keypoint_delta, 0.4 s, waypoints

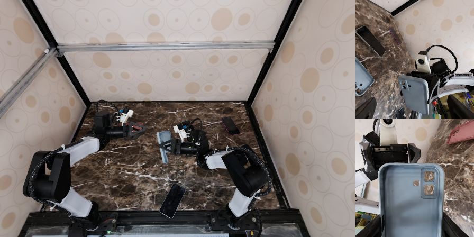R -69 716 418, -98 12 15, 17 91 37, 74. L -171 670 480, 96 17 21, 24 -89 -40, 95. Camera 885, 0 77 64, 100 0 0

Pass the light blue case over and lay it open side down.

R509472492519461536493444525 L529492515486462464531474452
